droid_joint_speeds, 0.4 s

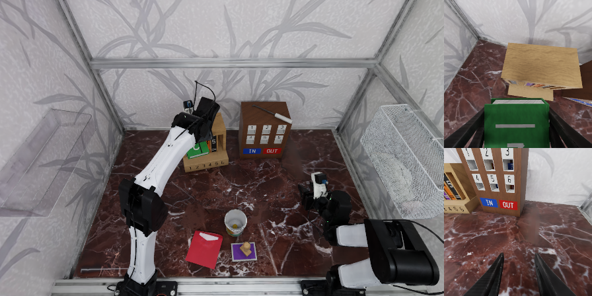R joints -4 84 12 53 -18 -6, 350 -279 87, 92 23 -31, 24 -97 0, 49. L joints -26 117 124 -66 -29 -37, 477 166 252, 62 25 -75, 34 -94 -3, 79. Camera -119 59 889, 64 0 -77, -1 -100 0

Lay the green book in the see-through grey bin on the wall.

[0.00, 0.00, 0.00, 0.00, 0.00, 0.00, 0.47, 0.16, -0.11, 0.06, -0.08, -0.07, 0.04, 0.59]
